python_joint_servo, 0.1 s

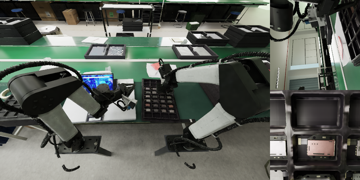R joints 16 93 50 -30 6 19, 316 -205 26, 30 -2 -95, -6 -100 0, 28. L joints -37 101 18 82 18 96, 281 -2 133, 56 -83 -2, 7 8 -99, 22. Camera -77 -1 558, 62 -2 -79, -2 -100 1
right.servo_j([0.286, 1.626, 0.875, -0.526, 0.107, 0.337])
right.gripper.move(0.028)
left.servo_j([-0.653, 1.771, 0.319, 1.430, 0.318, 1.678])
left.gripper.move(0.022)

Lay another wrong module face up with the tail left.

right.servo_j([0.286, 1.634, 0.868, -0.517, 0.105, 0.338])
right.gripper.move(0.043)
left.gripper.move(0.023)
